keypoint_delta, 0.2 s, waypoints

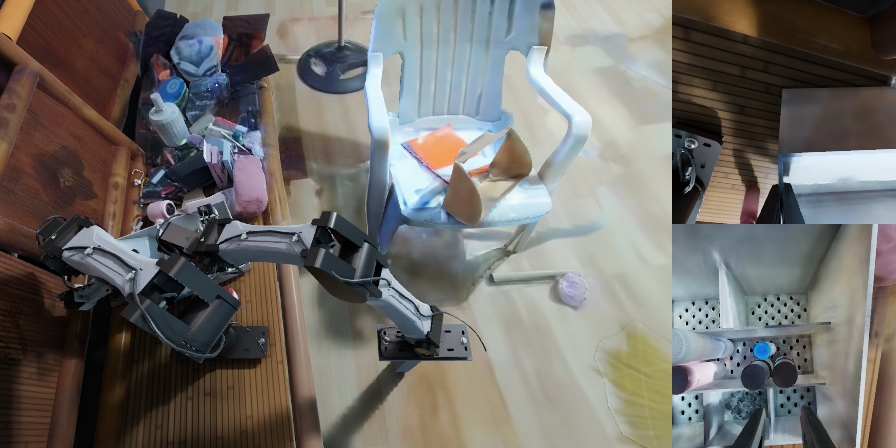R -267 774 365, -18 87 47, 93 -1 38, 26. L -412 730 258, -2 100 5, -42 -6 90, 3. Camera 856, 0 87 50, 100 0 0

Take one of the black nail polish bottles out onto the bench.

R503515512501500500492501497 L500500501502500494498500502
